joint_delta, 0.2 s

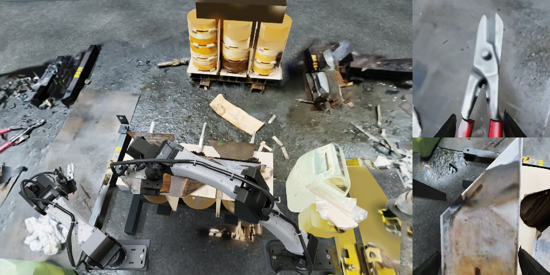R joints 64 137 133 -61 -7 -27, 223 209 131, 6 45 -89, 100 3 8, 83. L joints 55 181 115 10 21 28, 376 749 -268, 59 24 -77, 36 -93 -2, 48. Camera -100 -19 889, 56 3 -83, 1 -100 -3

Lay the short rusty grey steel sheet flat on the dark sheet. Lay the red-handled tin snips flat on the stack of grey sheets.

R484480513473509499490 L511378377489557570477
